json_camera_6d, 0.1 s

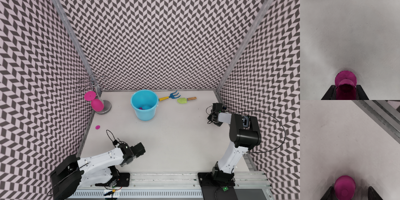R 527 163 984, 44 24 87, 69 53 -49, 44. L -170 362 799, -29 32 90, 73 -54 43, 26. Camera 887, -2 -64 -77
{"right": {"position": [0.527, 0.163, 0.984], "rotation": [0.578, -0.814, -0.064, 0.690, 0.529, -0.493], "gripper": 0.044}, "left": {"position": [-0.170, 0.362, 0.799], "rotation": [-0.623, -0.779, 0.079, 0.726, -0.537, 0.429], "gripper": 0.026}}

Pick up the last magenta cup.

{"right": {"position": [0.528, 0.151, 0.987], "rotation": [0.577, -0.812, -0.089, 0.691, 0.544, -0.476], "gripper": 0.044}, "left": {"position": [-0.169, 0.367, 0.804], "rotation": [-0.641, -0.762, 0.087, 0.713, -0.551, 0.433], "gripper": 0.019}}
